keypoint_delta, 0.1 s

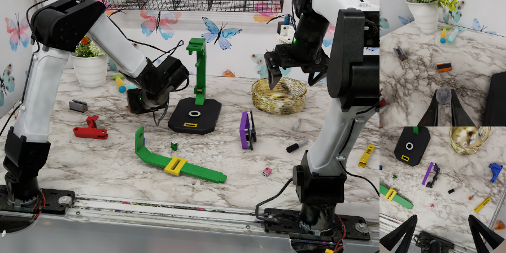R 230 403 946, -9 92 39, 98 1 22, 93. L -143 556 1159, -33 50 80, 93 2 38, 19. Camera 617, 0 48 88, 100 0 0

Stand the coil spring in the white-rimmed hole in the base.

R500500500 L531475473498499498522500510
